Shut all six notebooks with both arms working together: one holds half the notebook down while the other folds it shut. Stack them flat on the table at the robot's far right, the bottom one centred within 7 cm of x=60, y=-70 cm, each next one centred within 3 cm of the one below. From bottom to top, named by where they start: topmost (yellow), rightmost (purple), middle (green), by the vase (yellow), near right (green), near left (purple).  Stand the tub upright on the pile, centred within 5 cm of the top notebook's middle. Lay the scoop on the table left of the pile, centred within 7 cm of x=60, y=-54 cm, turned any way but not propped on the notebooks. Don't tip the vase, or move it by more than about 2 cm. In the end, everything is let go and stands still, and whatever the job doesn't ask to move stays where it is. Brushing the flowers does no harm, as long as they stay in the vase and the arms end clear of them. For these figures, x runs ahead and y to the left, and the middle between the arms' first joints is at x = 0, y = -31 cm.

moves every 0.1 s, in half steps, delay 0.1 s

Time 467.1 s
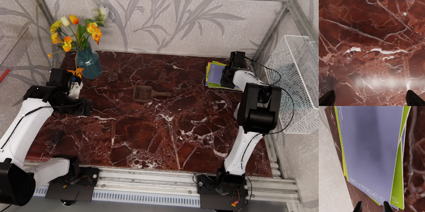C557 R590692419517577562482564425027 L423675356503593536600499496089

R494506492
R494512494
R496510494
R496510496
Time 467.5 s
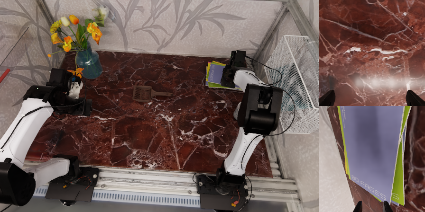C557 R590691419516577562482564425027 L423675356503593536600499496089

R498508498
R498508498
R498508498
R498508498
R498508498
R500506498
R502504500
hold
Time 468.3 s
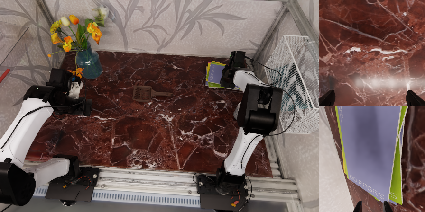C557 R589691418515577562483564425027 L423675356503593536600499496089

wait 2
R493474486498492492505
R484448471497486484505
R475438451494476474509
R470432440494470464507
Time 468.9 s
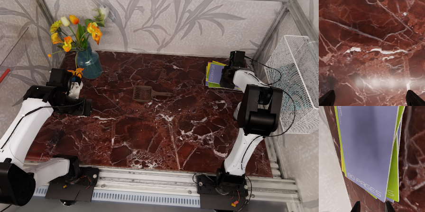C557 R588690416515578561487563423033 L423675356503593536600499496089

R476446435492466458510
R484464433489466455507
R494478430487466455510
R502480430489464453507
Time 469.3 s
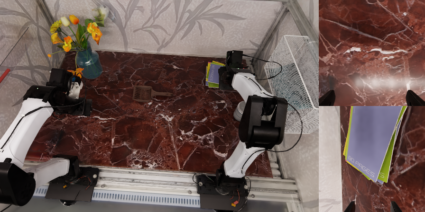C557 R582681407517577562510561422045 L423675356503593536600499496089

R508476433491464452510
R512476435491464452507
R516480437491464452511
R520486437491462452507
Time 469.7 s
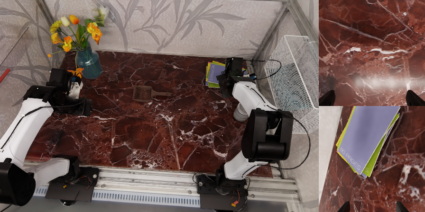C557 R581679396520576562535554423058 L423675356503593536600499496089

R526490436491462452510
R530490438491462452507
R539490444493462452511
R545490445495464452507
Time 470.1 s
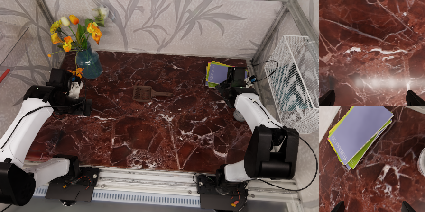C557 R582680385523575562559540430071 L423675356503593536600499496089

R553496445495464452510
R555500445495462454507
R555502451497462456511
R548502459498462462507
